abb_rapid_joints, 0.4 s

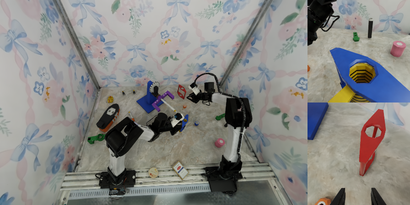R joints 0 127 88 -9 -34 -31, 550 -216 73, 56 55 -62, 69 -72 -2, 33. L joints -46 107 44 45 26 9, 271 -94 127, 25 -93 -26, -96 -27 1, 29. Camera -123 113 859, 62 -3 -78, -5 -100 1
T_ROB_R: MoveAbsJ [-0.5,126.7,87.9,-9.4,-33.7,-30.7], vmax, fine, tool0;
T_ROB_R: g_MoveTo 32.7;
T_ROB_L: MoveAbsJ [-46.5,106.8,44.2,45.0,26.1,8.7], vmax, fine, tool0;
T_ROB_L: g_MoveTo 29.1;

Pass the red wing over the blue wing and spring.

T_ROB_R: MoveAbsJ [1.4,131.2,91.7,-6.9,-31.0,-28.5], vmax, fine, tool0;
T_ROB_R: g_MoveTo 33.5;
T_ROB_L: g_MoveTo 0.1;
